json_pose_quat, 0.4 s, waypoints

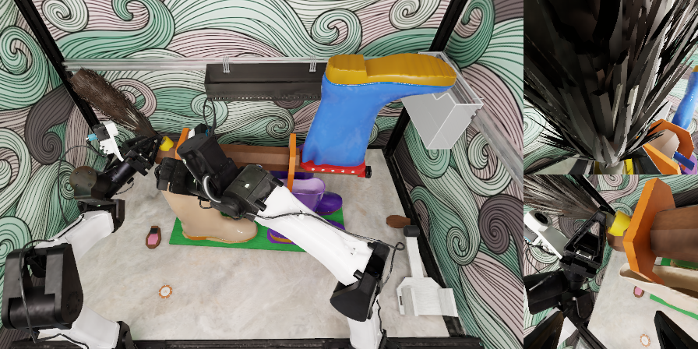R 302 141 377, 56 68 -47, 31 -70 -64, 86. L 429 220 374, 67 -67 33, -75 -57 34, 33. Camera -127 -56 888, 64 1 -77, 0 -100 -1
{"right": {"position": [0.302, 0.141, 0.377], "rotation": [0.383, -0.858, -0.028, -0.342], "gripper": 0.086}, "left": {"position": [0.429, 0.220, 0.374], "rotation": [0.448, 0.565, -0.118, 0.683], "gripper": 0.033}}

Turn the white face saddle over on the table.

{"right": {"position": [0.294, 0.107, 0.367], "rotation": [0.360, -0.878, -0.029, -0.314], "gripper": 0.087}, "left": {"position": [0.408, 0.239, 0.363], "rotation": [0.447, 0.565, -0.118, 0.683], "gripper": 0.034}}
